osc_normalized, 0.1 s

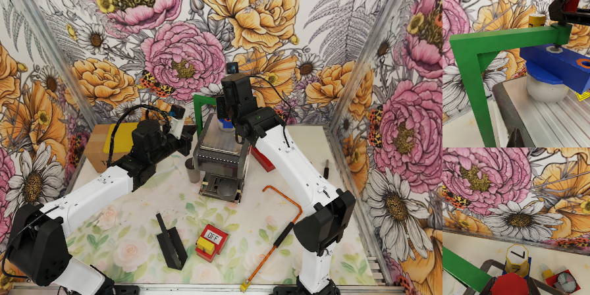R 475 -69 394, 90 15 -40, 16 -99 -1, 26. L 423 43 315, 77 -61 -18, -62 -78 0, 0. Camera -124 -52 883, 64 1 -77, 1 -100 -1

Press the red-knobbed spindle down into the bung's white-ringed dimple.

[0.000, -0.001, 0.002, 0.000, 0.000, 0.000, 0.69, 0.000, 0.000, 0.000, 0.000, 0.000, 0.000, 1.00]
